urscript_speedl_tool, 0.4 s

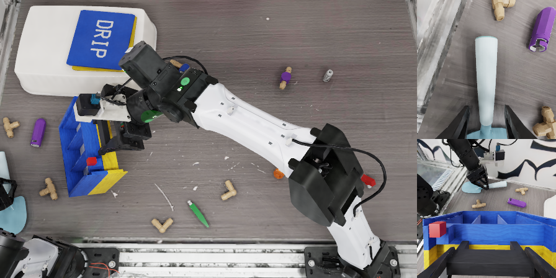R -216 667 255, -81 54 -21, -27 -3 96, 80. L -490 828 170, 3 85 53, 93 -21 29, 45. Camera 851, -2 94 33, 100 2 0

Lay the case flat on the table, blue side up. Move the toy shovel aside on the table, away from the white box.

speedl(in_tool([-0.114, -0.022, -0.039, 0.06, -0.01, -0.02]), a=5) # right
rq_move(54) # right
speedl(in_tool([-0.038, 0.049, -0.093, -0.15, -0.23, 0.11]), a=5) # left
rq_move(132) # left
